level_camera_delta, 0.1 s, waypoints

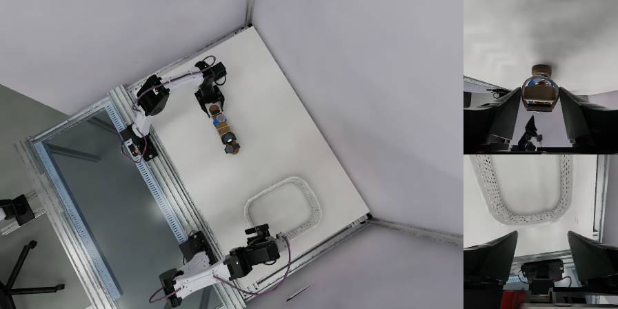R 132 1186 -203, 52 83 20, 36 0 -93, 85. L -67 1330 369, 14 91 -38, 91 4 42, 64. Camera 1397, 1 99 12, 100 -1 0

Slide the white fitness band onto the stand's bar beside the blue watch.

R500500500499501500500 L499500501500500499521
